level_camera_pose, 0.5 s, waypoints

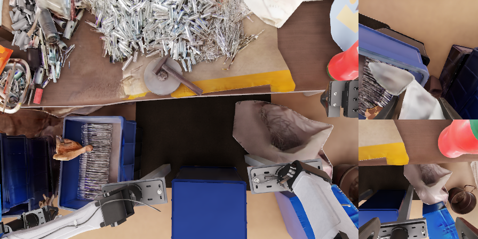R 299 499 83, 1 98 20, 100 -1 0, 91. L -621 815 -296, 1 100 1, -94 1 -34, 50. Camera 699, -13 99 8, 99 13 0
R575625271501598520600499500091 L345704176501600501406501466050

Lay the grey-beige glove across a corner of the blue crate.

R575625271501598520600499500092 L345714177501600502406501466045
